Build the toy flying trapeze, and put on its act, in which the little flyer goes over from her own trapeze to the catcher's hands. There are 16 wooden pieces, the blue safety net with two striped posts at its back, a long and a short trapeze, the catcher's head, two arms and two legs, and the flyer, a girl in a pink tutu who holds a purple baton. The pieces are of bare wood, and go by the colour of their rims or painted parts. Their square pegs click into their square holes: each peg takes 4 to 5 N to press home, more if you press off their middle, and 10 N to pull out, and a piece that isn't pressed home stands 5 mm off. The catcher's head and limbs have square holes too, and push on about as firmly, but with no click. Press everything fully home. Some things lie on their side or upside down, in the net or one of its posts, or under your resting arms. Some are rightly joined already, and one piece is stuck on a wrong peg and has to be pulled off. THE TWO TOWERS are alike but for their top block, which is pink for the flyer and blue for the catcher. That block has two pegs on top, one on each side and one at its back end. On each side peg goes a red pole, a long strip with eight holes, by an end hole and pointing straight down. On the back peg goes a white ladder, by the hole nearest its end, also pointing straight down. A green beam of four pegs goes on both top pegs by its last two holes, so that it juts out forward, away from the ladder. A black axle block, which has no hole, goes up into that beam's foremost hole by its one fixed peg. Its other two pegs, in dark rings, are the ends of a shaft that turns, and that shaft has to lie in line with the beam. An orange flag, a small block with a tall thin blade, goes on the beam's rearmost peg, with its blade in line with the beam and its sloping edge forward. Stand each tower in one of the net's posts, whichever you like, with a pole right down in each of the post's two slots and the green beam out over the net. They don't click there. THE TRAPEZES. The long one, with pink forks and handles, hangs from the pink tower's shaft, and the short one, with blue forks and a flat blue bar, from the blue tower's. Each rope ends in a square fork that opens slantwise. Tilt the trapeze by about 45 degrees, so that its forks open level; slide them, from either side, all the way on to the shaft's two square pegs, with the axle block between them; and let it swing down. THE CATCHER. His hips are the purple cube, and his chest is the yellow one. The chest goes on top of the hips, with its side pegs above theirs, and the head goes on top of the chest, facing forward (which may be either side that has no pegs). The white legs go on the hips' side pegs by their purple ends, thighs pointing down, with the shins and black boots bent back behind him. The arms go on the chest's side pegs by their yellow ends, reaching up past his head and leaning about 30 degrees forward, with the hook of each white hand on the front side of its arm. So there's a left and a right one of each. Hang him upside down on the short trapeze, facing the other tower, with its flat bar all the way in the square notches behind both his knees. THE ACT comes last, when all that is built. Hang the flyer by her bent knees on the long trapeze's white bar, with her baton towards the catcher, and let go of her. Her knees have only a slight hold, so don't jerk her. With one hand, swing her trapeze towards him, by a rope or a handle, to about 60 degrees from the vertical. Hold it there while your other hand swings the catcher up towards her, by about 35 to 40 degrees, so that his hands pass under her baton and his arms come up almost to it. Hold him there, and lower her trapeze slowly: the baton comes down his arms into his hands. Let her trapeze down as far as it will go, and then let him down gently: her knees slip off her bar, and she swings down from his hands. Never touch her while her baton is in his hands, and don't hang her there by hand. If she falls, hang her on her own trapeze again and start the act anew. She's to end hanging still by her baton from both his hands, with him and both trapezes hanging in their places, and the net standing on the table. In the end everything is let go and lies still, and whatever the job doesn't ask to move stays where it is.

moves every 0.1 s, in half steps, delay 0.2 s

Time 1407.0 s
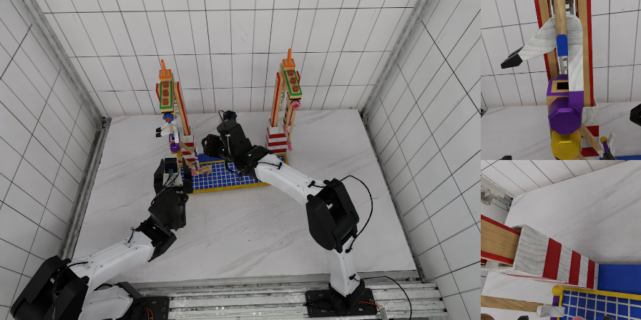C557 R474689389444553564579557523047 L451674362485501599598511514053

L500498496
L500498496
L501494497505502497500
L502490499505502497500
L502490499505502497500
L502492499
L502492499
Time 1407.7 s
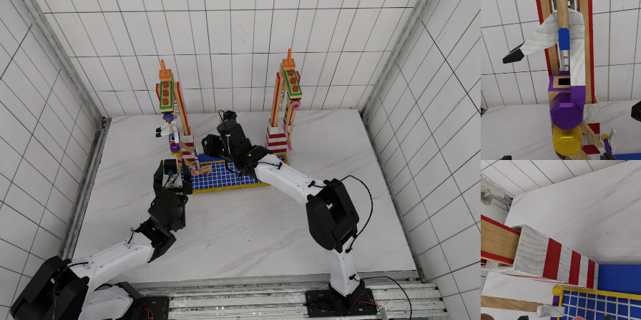C557 R474689389444553564579557523047 L450674361485501599598511514053

L502492499
L502492499
L502494499
L503494501
L503494501
L503494501
L501494502
L503494501
L503494501
L503494501
L503494501
R505496490498502501500 L503494501
R511494479494504501500 L503496501
R524484455492504502500
R538472432489506502500
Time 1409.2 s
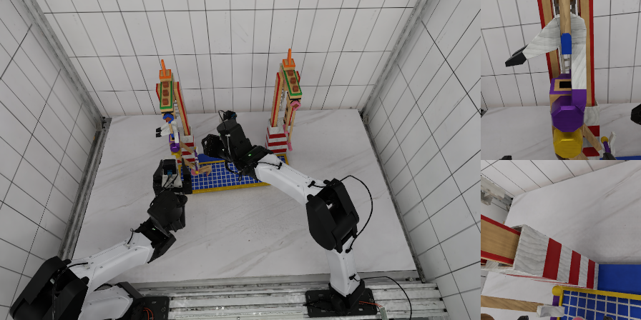C557 R474690389444553564579557522047 L450674361485500599598510515053

R539458429490506504500
R533438428499504505500
R534444433
R537462433500502500500
R531472448
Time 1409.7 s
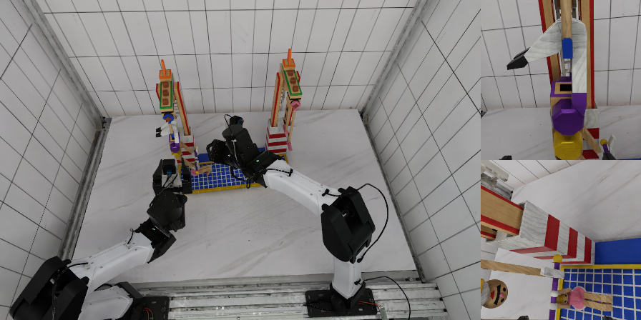C557 R480684377444555562578559519047 L450673361486499599599509515053

R528476457502502499500
R525482461503502498500
R524484462
R520480467505500497500
R518478472
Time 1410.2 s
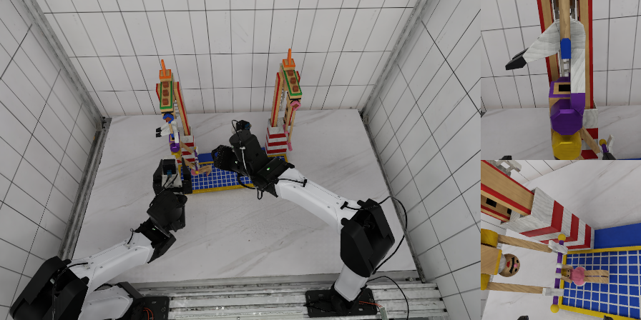C557 R484681371444555562578559519047 L451673361486499599599509514053

R518482475
R518486475505500497500
R518488475505498497500
R518486475506498499500
R514484480506500499500
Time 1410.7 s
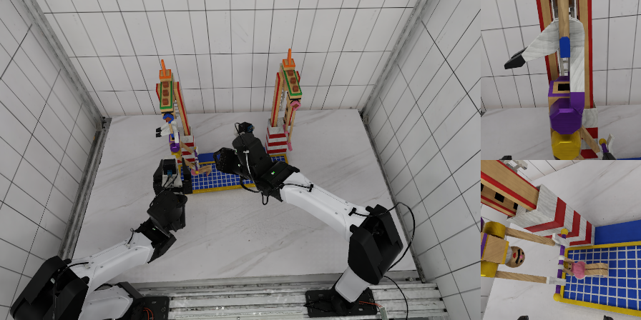C557 R486679368443554562578558521047 L451673361486499599599509514053

R509484485506500499500
R507486489
R507488489
R507488489
R507488489
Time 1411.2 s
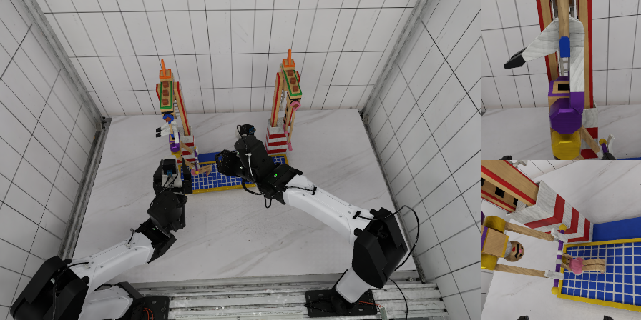C557 R486679367443554563579558521047 L451673361486499599599509514053

R508488490
R508488490
R506488491
R505490492
R503492493
R504492495
R504492495
R504492495
R504492495
R504492495
R504492495
R502494496
